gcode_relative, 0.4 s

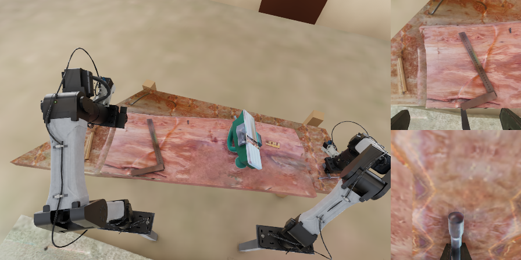R 310 -559 -13, -3 1 -100, 18 -98 -2, 10. L 276 356 312, 51 0 -86, -1 -100 -1, 92. Camera -98 45 872, 54 4 -84, 10 -99 2

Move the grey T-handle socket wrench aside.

T1 G91 G1 X-0.1 Y0.7 Z-0.5 A0.0 B0.0 C0.0 S0.0
